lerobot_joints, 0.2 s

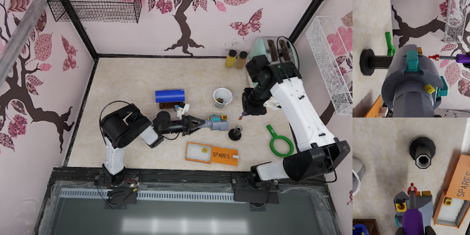R joints 17 83 88 -91 -1 104, 237 -235 231, 7 4 -100, -100 -1 -7, 18. L joints -45 114 31 80 36 -87, 230 -68 117, 15 -99 -6, -2 -6 100, 34. Camera -130 20 875, 46 3 -89, 3 -100 -2
{"right_j1.pos": 16.6, "right_j2.pos": 83.0, "right_j3.pos": 88.4, "right_j4.pos": -90.7, "right_j5.pos": -1.4, "right_j6.pos": 104.2, "right_grip.pos": 19, "left_j1.pos": -44.9, "left_j2.pos": 113.7, "left_j3.pos": 30.9, "left_j4.pos": 79.6, "left_j5.pos": 35.7, "left_j6.pos": -87.3, "left_grip.pos": 36}

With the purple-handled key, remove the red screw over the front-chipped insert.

{"right_j1.pos": 15.7, "right_j2.pos": 80.3, "right_j3.pos": 83.2, "right_j4.pos": -89.7, "right_j5.pos": -0.7, "right_j6.pos": 102.5, "right_grip.pos": 0, "left_j1.pos": -44.9, "left_j2.pos": 113.7, "left_j3.pos": 30.9, "left_j4.pos": 79.6, "left_j5.pos": 35.7, "left_j6.pos": -87.3, "left_grip.pos": 0}
